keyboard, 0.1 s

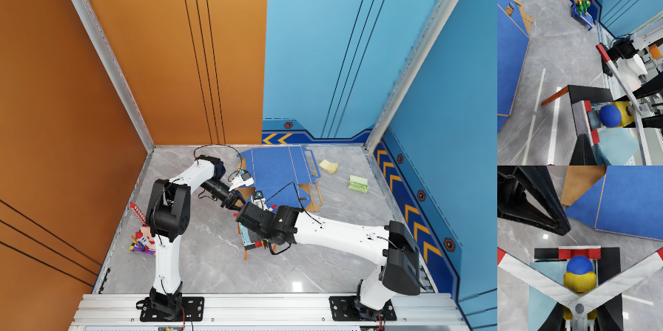R 27 729 352, -17 86 49, 97 5 24, 28. L -15 739 425, 80 43 -41, -3 -66 -75, 0. Camera 875, -1 76 65, 100 1 0

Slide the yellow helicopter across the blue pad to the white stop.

R> x6
